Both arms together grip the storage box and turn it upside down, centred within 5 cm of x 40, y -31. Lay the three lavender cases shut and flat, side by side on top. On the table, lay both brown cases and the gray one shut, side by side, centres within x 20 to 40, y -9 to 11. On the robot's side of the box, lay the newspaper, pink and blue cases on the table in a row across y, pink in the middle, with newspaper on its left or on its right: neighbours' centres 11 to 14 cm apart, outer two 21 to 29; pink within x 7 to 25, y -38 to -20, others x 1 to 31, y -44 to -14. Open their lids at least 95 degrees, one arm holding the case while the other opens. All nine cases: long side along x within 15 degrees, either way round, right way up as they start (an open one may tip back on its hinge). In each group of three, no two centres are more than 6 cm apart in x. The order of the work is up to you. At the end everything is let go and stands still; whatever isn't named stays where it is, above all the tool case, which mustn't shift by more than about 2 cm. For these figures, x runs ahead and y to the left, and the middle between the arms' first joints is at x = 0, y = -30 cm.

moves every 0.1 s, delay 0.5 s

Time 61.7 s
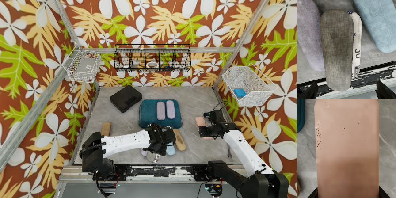C552 R589696334501592538600498503067 L505693305505599514597498474081

R495495512506499503490 L490500493497500502500
R495494512506499503490 L490500493497500502500
R495493513506499503490 L490500493497500503500
R495493512506499504490 L490500493497500502500
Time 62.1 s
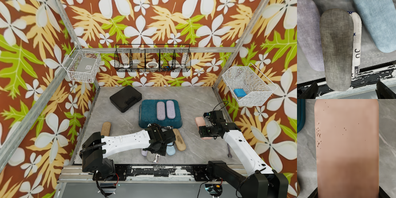C552 R589696334501593538600498504067 L505693305505599514597498474081

R495493512506499504490 L491501493498500502500
R495493512506499504490 L492501494
R495493512506499503490 L493501495
R495493512506499503490 L493501495
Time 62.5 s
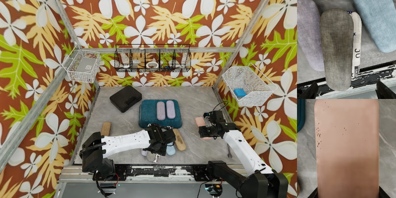C552 R589697334500593538600498504067 L505693305505599514597498474081

R495493512506499504490 L493501495
R495493512506499504490 L493501495
R495493512506499503490 L493501495
R495493512506499503490 L493501495
